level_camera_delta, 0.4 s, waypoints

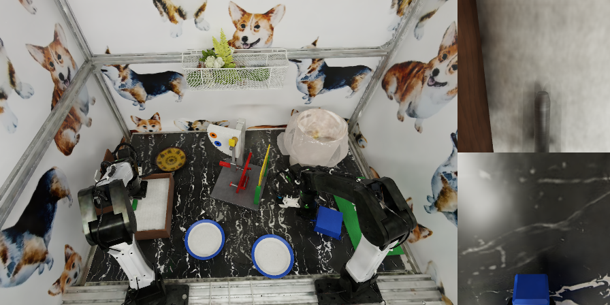R 292 865 391, 19 98 -7, 38 -1 93, 17. L -385 838 463, -22 97 10, 97 22 6, 25. Camera 894, -1 77 63, 100 1 0

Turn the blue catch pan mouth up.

R500482500500500500483 L503503500500501500475
